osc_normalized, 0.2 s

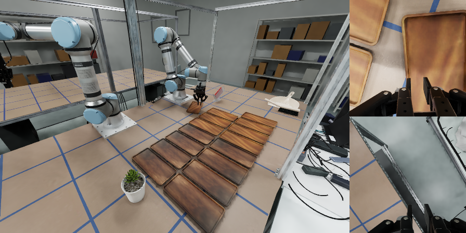R -286 -799 349, 0 -1 -100, -86 50 -1, 22. L 303 310 56, 0 0 -100, -93 -36 1, 22. Camera 958 -691 592, -61 62 -50, 72 70 0

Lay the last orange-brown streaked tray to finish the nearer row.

[0.000, 0.000, 0.000, 0.000, 0.000, 0.000, 0.49, 0.020, 0.010, -0.034, -0.006, -0.006, 0.016, 0.49]
